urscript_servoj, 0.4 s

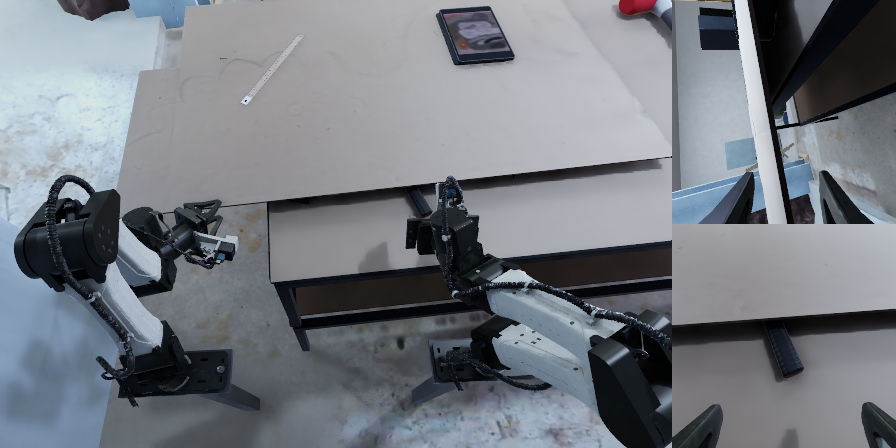R joints 28 57 13 7 23 16, 276 -230 90, 83 0 -55, 0 -100 1, 94. L joints 10 108 16 65 43 108, 342 248 45, 77 -55 -34, -29 17 -94, 45. Camera -129 -13 844, 47 -1 -88, -4 -100 -1
servoj([0.4849, 0.9928, 0.2258, 0.1243, 0.4016, 0.2745]) # right
rq_move(0) # right
servoj([0.1823, 1.8857, 0.2709, 1.1398, 0.7505, 1.8766]) # left
rq_move(133) # left

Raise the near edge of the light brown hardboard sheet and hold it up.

servoj([0.1116, 1.9758, 0.3730, 1.1967, 0.6331, 1.8122]) # left
rq_move(165) # left
